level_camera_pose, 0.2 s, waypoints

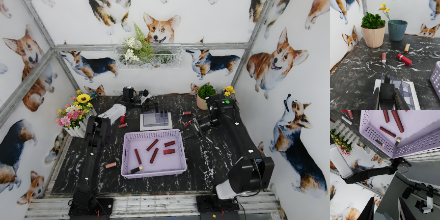R 87 611 365, -82 56 -10, 44 52 -74, 34. L -62 749 665, 97 22 13, 14 -4 -99, 21. Camera 889, 0 77 64, 100 0 0
R522653341418556490544552426034 L485687416597522513514496401021

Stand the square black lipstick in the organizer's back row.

L485685416597521515515500401009
